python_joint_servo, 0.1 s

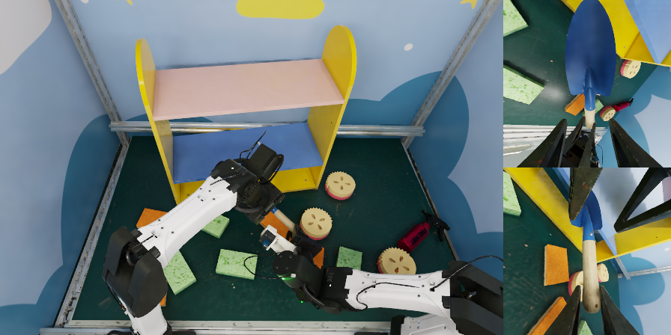R joints 70 84 39 4 60 -22, 256 -50 154, 94 4 -33, 30 -52 80, 24. L joints -41 99 93 -59 7 -83, 302 20 201, 25 -37 -90, 59 -68 44, 56. Camera -112 81 895, 62 -2 -78, 0 -100 2
right.servo_j([1.214, 1.463, 0.689, 0.077, 1.039, -0.375])
right.gripper.move(0.024)
left.servo_j([-0.717, 1.728, 1.626, -1.021, 0.126, -1.440])
left.gripper.move(0.056)

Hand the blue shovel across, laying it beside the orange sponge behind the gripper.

right.gripper.move(0.000)
left.servo_j([-0.720, 1.758, 1.607, -0.978, 0.129, -1.445])
left.gripper.move(0.055)
